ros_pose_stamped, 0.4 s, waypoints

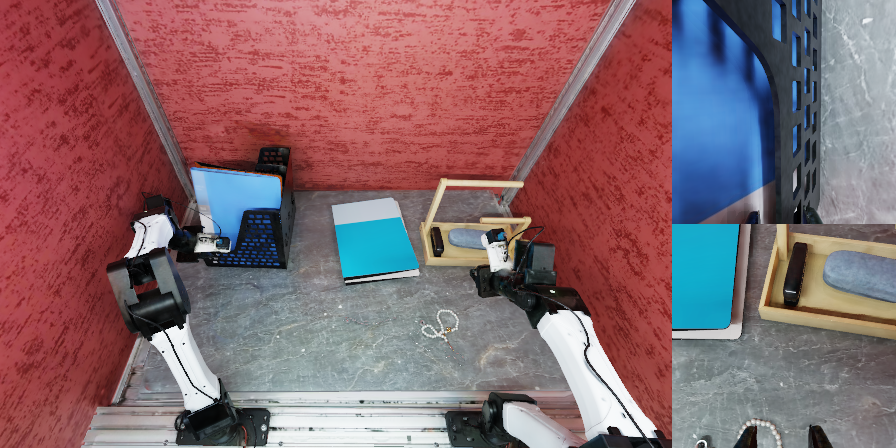R 308 -299 196, 67 12 -73, 16 -99 -1, 27. L 436 428 86, 33 -29 -90, -93 3 -35, 22. Camera -110 66 895, 63 -1 -78, 0 -100 2
right_pose: {position: {x: 0.3081, y: -0.2985, z: 0.1956}, orientation: {x: -0.927, y: -0.075, z: -0.366, w: 0.035}}
right_gripper: {position: 0.0268}
left_pose: {position: {x: 0.4355, y: 0.4277, z: 0.0858}, orientation: {x: -0.660, y: 0.716, z: -0.225, w: 0.024}}
left_gripper: {position: 0.0217}

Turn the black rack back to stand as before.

right_pose: {position: {x: 0.3081, y: -0.2985, z: 0.1956}, orientation: {x: -0.926, y: -0.076, z: -0.367, w: 0.035}}
right_gripper: {position: 0.0264}
left_pose: {position: {x: 0.4357, y: 0.4353, z: 0.0854}, orientation: {x: -0.668, y: 0.712, z: -0.217, w: 0.028}}
left_gripper: {position: 0.0109}
